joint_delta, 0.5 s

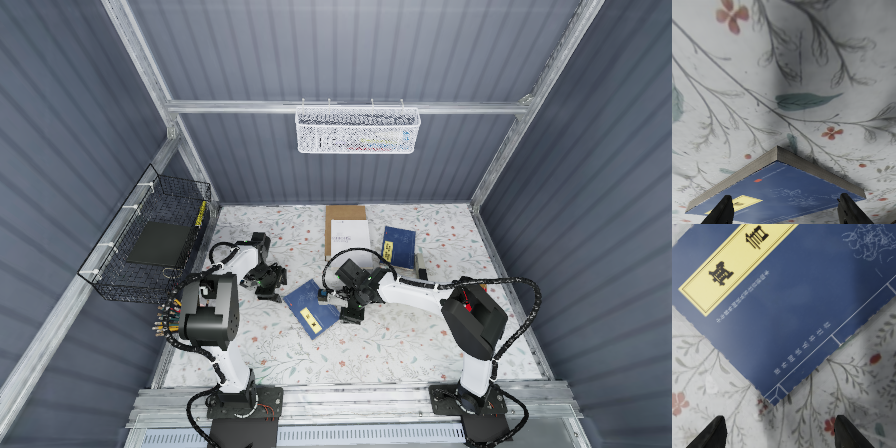R joints 49 109 71 -34 -12 -32, 242 28 44, 3 36 -93, 99 -13 -2, 61. L joints -2 106 69 -56 19 -82, 309 237 47, -6 -32 -95, 98 -18 0, 62. Camera -98 55 913, 63 -1 -78, -1 -100 0

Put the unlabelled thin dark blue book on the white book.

R508512505499513511501 L506506486515518488499
